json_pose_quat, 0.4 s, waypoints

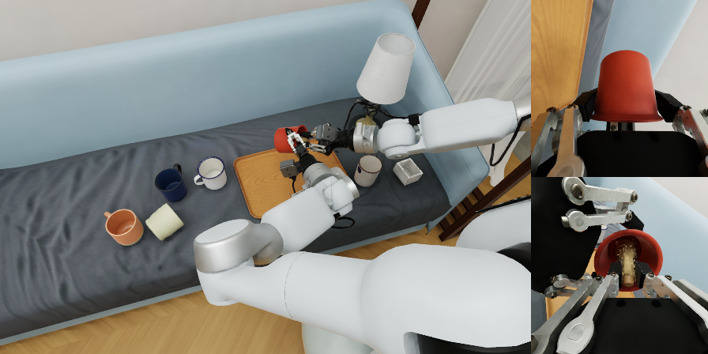R 597 117 199, 58 69 -43, 81 -41 42, 22. L 611 129 193, 95 0 -31, 30 32 90, 83. Camera 12 406 974, 52 -17 -84, -31 -95 0
{"right": {"position": [0.597, 0.117, 0.199], "rotation": [0.103, -0.657, -0.531, -0.525], "gripper": 0.022}, "left": {"position": [0.611, 0.129, 0.193], "rotation": [0.477, 0.472, 0.659, 0.340], "gripper": 0.083}}

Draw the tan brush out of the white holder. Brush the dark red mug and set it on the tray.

{"right": {"position": [0.595, 0.119, 0.198], "rotation": [0.347, -0.836, -0.138, -0.401], "gripper": 0.000}, "left": {"position": [0.611, 0.130, 0.192], "gripper": 0.042}}
